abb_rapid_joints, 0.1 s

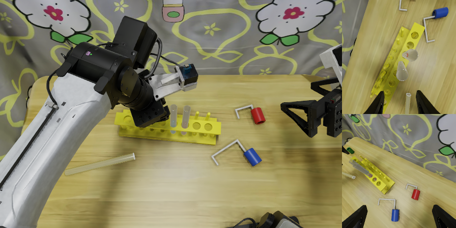R joints -44 73 76 -79 -49 -60, 257 -302 271, 64 43 -64, 43 -89 -16, 95. L joints -32 103 98 -68 17 44, 309 -22 197, 9 -39 -92, -98 -19 -2, 48. Camera 76 -9 712, 39 -6 -92, -15 -99 0
T_ROB_R: MoveAbsJ [-44.1,73.4,76.3,-78.5,-48.8,-59.5], vmax, fine, tool0;
T_ROB_R: g_MoveTo 94.6;
T_ROB_L: MoveAbsJ [-32.1,102.5,97.8,-68.2,16.6,44.4], vmax, fine, tool0;
T_ROB_L: g_MoveTo 47.6;

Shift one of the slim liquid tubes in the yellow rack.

T_ROB_L: MoveAbsJ [-32.3,103.2,99.1,-68.6,18.3,44.7], vmax, fine, tool0;
T_ROB_L: g_MoveTo 46.9;
